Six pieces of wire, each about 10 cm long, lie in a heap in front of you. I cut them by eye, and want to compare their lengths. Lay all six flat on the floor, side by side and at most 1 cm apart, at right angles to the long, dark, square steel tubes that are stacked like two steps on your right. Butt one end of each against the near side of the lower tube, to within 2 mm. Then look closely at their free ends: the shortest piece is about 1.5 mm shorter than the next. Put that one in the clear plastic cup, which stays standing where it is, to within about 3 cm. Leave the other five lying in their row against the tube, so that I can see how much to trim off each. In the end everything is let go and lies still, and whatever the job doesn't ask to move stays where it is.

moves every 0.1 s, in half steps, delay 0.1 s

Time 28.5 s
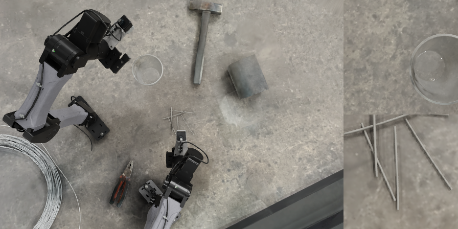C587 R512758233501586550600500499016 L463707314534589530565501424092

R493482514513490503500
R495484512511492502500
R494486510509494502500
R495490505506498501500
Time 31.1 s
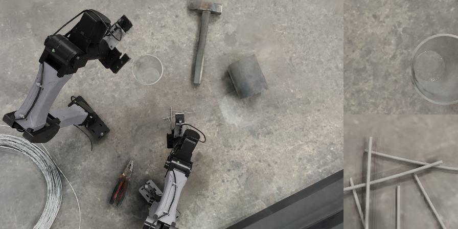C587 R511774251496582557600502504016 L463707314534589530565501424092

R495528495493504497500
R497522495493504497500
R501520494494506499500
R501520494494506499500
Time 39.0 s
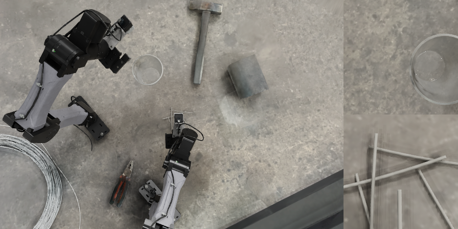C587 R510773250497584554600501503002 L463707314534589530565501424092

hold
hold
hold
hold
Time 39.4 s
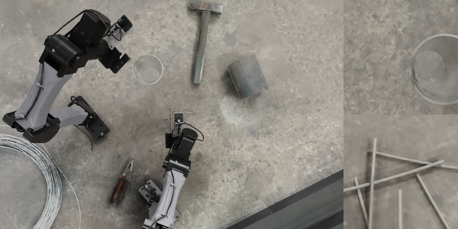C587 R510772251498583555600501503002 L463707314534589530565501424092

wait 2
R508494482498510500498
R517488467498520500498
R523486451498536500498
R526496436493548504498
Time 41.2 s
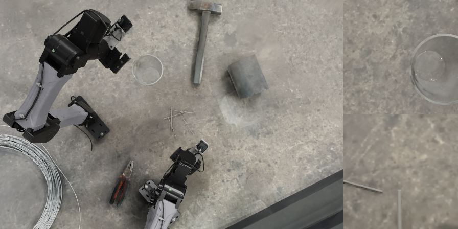C587 R525762229539580545572504430002 L463707314534589530565501424092

R536518409484570504498
R534514410486568503498
R535510412486568501498
R535506412488568501498
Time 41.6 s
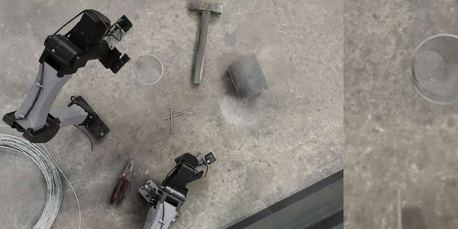C587 R530763219548582531548504413002 L463707314534589530565501424092

R535504414487568499498
R535500416487566499498
R534498418487566499498
R534498420487566499498
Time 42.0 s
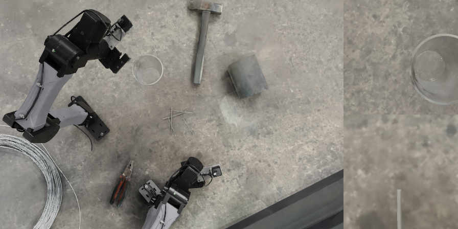C587 R534764210553583515521505402002 L463707314534589530565501424092

R532500418487566499498
R530500419487564499498
R530500419487564499498
R528498419485564499498
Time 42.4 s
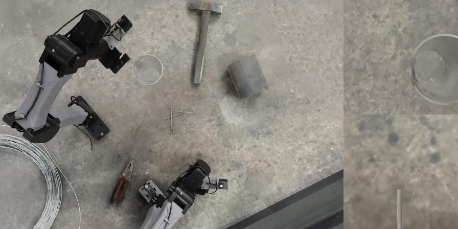C587 R540764202554584500492505400002 L463707314534589530565501424092

R526500420485562499498
R524500420485562499498
R524502418485562499498
R522502419484562502498
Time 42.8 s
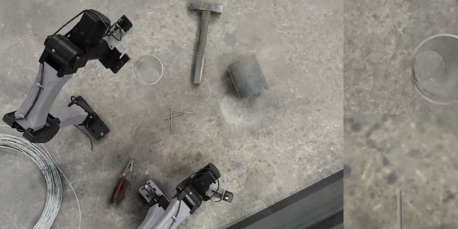C587 R545765193552584485464505407002 L463707314534589530565501424092

R520504421484562502498
R520504421484560502498
R516506422484560502498
R516506422484560502498
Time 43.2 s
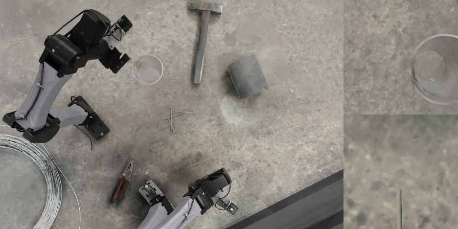C587 R550767185544585471439505421002 L463707314534589530565501424092

R515508425484560502498
R515508425484560502498
R512510427484552504498
R507508435484542504498
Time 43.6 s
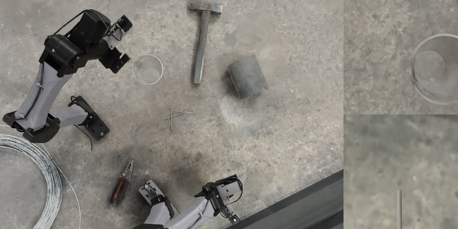C587 R554770177533585460419504441002 L463707314534589530565501424092

R503508444484532504498
R503506452484520504498
R502504458484512502498
R503504462484508502498
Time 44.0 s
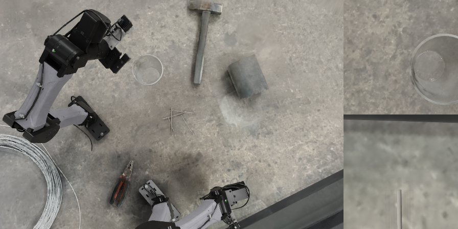C587 R555772171526586456412503453002 L463707314534589530565501424092

R502506467482504504498
R498510464481502509498
R494514465482502510498
R490512465482502510498
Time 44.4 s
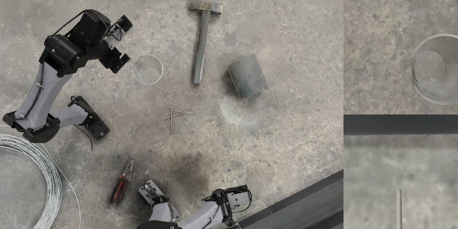C587 R558772169528585456410506456002 L463707314534589530565501424092

R487510470482500510498
R484510475482500512498
R480510476482500512498
R478512476483500514498
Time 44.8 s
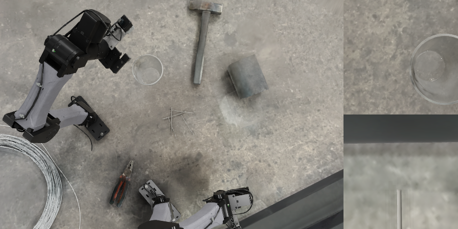C587 R559772168529585456411507456002 L463707314534589530565501424092

R478510475483502514498
R478510478484502512498
R481504482488502509498
R485502487491500506498
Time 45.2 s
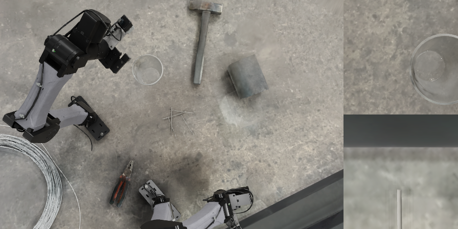C587 R559773166527583452410503456002 L463707314534589530565501424092

R490500492495500505498
R491502496
R494502499
R494502501
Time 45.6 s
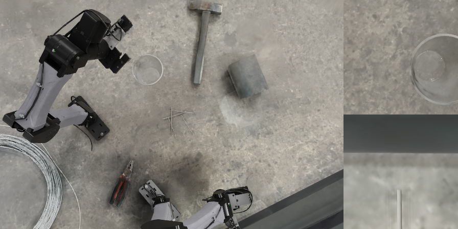C587 R558773165525582449410500456002 L463707314534589530565501424092

hold
hold
hold
hold
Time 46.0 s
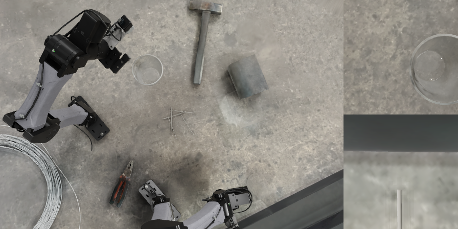C587 R557773164524582449410499456002 L463707314534589530565501424092

hold
R506508492
R512518483
R517528475
R522530478501500496498
R528522489502498491498
R530516495504498489498
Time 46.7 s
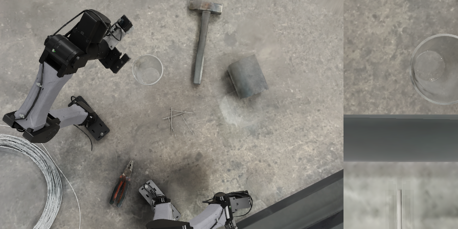C587 R556777160519583447410494458002 L463707314534589530565501424092

R530514495504500489498
R524512496504500491498
R522510497504500491498
R520510499504500491498
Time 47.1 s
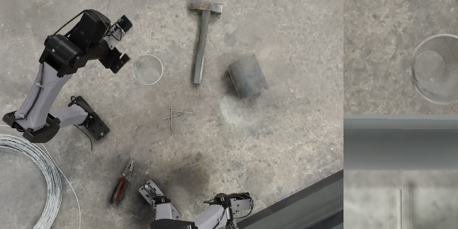C587 R557779159520582447409495458002 L463707314534589530565501424092

R518510500504500493498
R518510500504498493498
R517510502504498493498
R517510504504498493498
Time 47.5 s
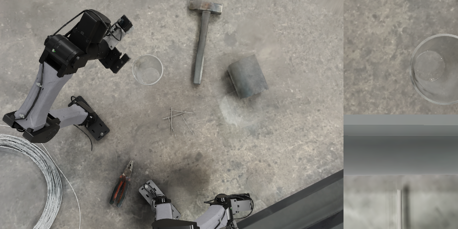C587 R558780158520582447409495458002 L463707314534589530565501424092

R518512506504498493498
R515510505504500493498
R515510505504500493498
R514510505504500493498
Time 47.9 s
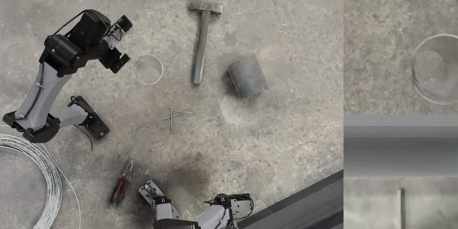C587 R558781158520582446409495458002 L463707314534589530565501424092

R514510505504498493498
R512510505505498495498
R512510505505498495498
R512510505505500495498
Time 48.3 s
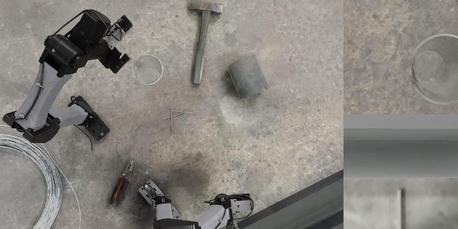C587 R558781158521582446409495458002 L463707314534589530565501424092

R512510505505500495498
R512510505507500494498
R510510506505500495498
R510510506507500494498
R510510506507500494498
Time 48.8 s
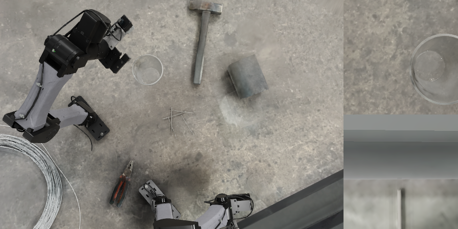C587 R559781158521582446410495457002 L463707314534589530565501424092

R510510506505500495498
R510510506507500494498
R508510506507502494498
R508510506507500494498
R510504506507502496498
R509498504510502498498
R511496502510502498498
R512496499510500498498
R513496501509500496498
R513496503507498496498
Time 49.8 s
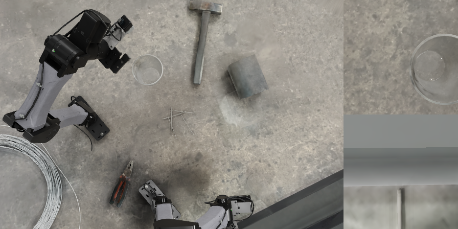C587 R559781157521582447409497458002 L463707314534589530565501424092

R513496503508498498498
R511496504508498498498
R509496504508498498498
R510496506506498499498
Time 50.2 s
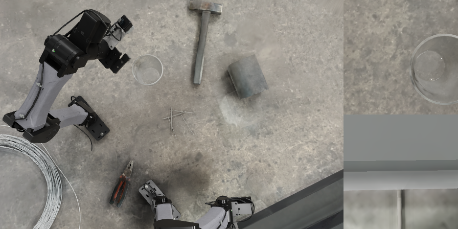C587 R559781156521582447409497458002 L463707314534589530565501424092

R510496506506498499498
R509496504508498498498
R510496506508498498498
R510498506508500498498
R509496504508500498498
R510496506508500498498
R510496506507500496498
R510496506507500496498
R510496506507500496498
R510496506507500496498
R510496506507500496498
R510498506508500498514
R509498504508500498506
R510498506507500496500
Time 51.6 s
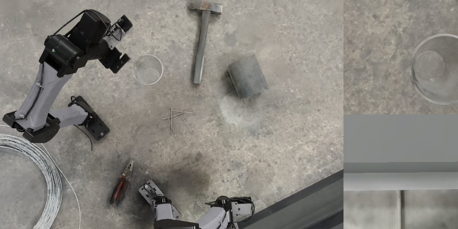C587 R560781156521582447409497458007 L463707314534589530565501424092

R508498508
R506496507
R504496507
R503496505
R502486508
R502474510
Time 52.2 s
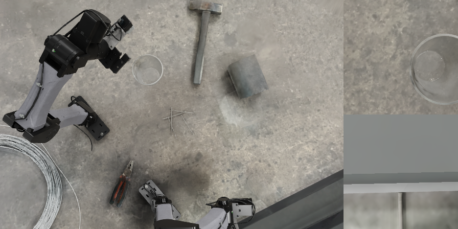C587 R560781156522583449409499459005 L463707314534589530565501424092

R497460515500488500500
R491446514496480499500
R487442522494466499500
R481448525492454502500
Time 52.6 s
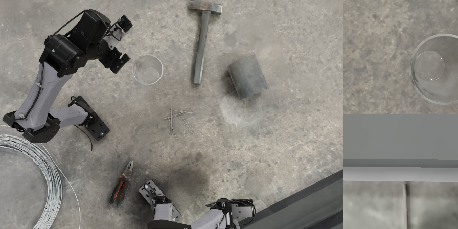C587 R561776159527585454412503453005 L463707314534589530565501424092

R472462529490446509500
R464474531488442511500
R463478535488442511500
R465480535490442511500
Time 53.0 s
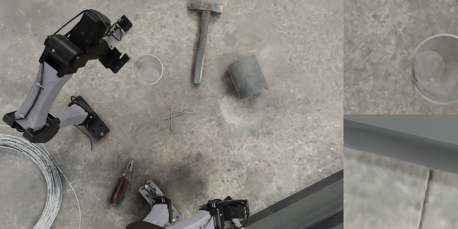C587 R560768165540584463426505433005 L463707314534589530565501424092

R468482536490442509500
R468486538490440509500
R465490543490440509500
R467492543490440509500
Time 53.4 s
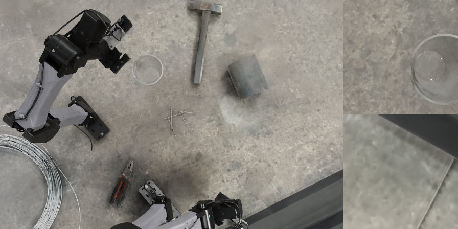C587 R557764171548584475448504414005 L463707314534589530565501424092

R467494545491440506500
R467496543491440506500
R468498547491440506500
R470498546491440506500
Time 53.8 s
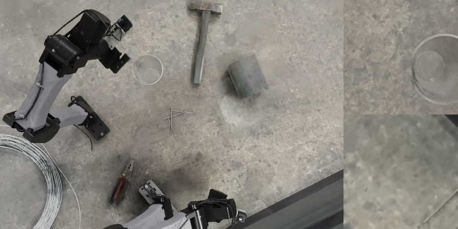C587 R554760178553584490476503403005 L463707314534589530565501424092

R470500548493440506500
R470498548493440504500
R471496550494440501500
R471496552494440501500
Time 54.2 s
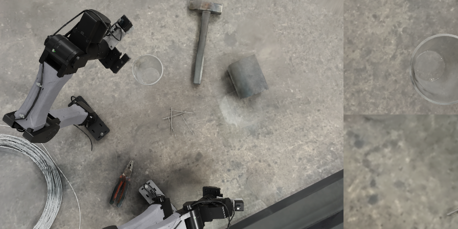C587 R550759185552585504504502400005 L463707314534589530565501424092

R473496552494440501500
R476496553494440501500
R478492553496440499500
R480486554497440497500
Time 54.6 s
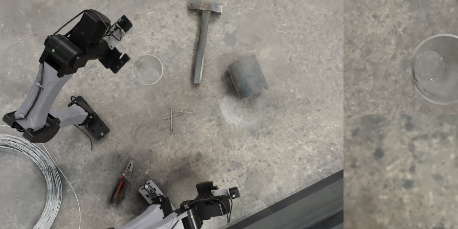C587 R546759193547586518533502406005 L463707314534589530565501424092

R482484556499440496500
R483482558499440496500
R483484558497440497500
R481486558497440497500
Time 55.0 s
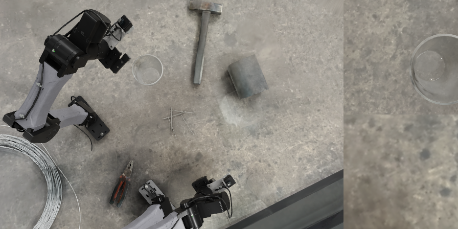C587 R543758200540586531559502419005 L463707314534589530565501424092

R481488558499440496500
R480490556499440496500
R480490556499440496500
R480490556499440496500
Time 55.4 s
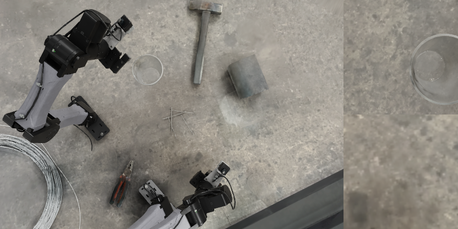C587 R540758208529587541579502439005 L463707314534589530565501424092

R480490556499438496500
R478492557500438498500
R477492557500438498500
R474492555500440498500
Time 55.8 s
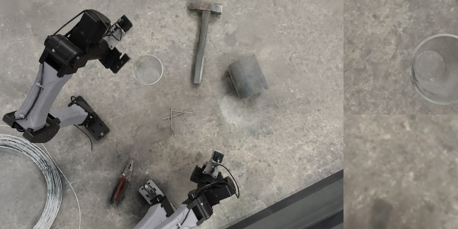C587 R538757217516587547594502465005 L463707314534589530565501424092

R474494554500440498500
R474496554500440498500
R471498552500440498500
R469498553500440500500
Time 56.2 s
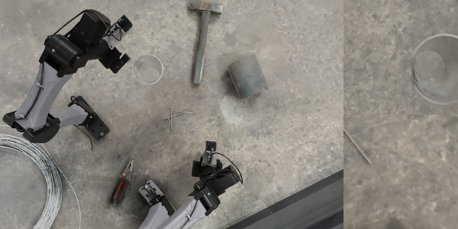C587 R535757225502587550600502494005 L463707314534589530565501424092

R469498551500440500500
R469500551500440500500
R469502544498442500500
R470502538499448502500
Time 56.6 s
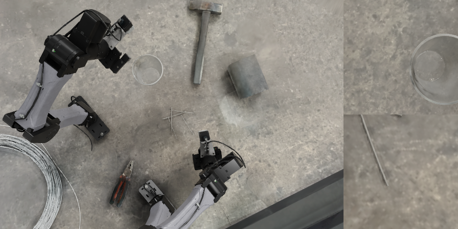C587 R533756234489587549597500522005 L463707314534589530565501424092

R472502529499456502500
R475502516497470503500
R474504512497476505500
R476504512497482505500
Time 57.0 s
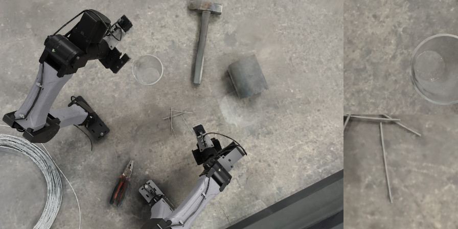C587 R531756239481587546591498541005 L463707314534589530565501424092

R477504514495482505500
R477504516495484505500
R479504517495484505500
R480504513495486505500
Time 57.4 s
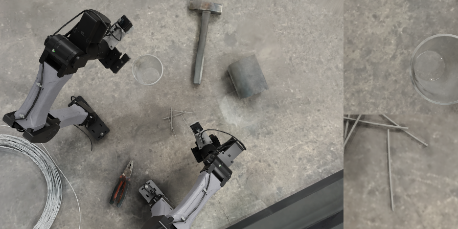C587 R530757241478587545588498548005 L463707314534589530565501424092

R483506506495490505500
R484504500495494505500
R483504498496496507500
R483504498496496507500
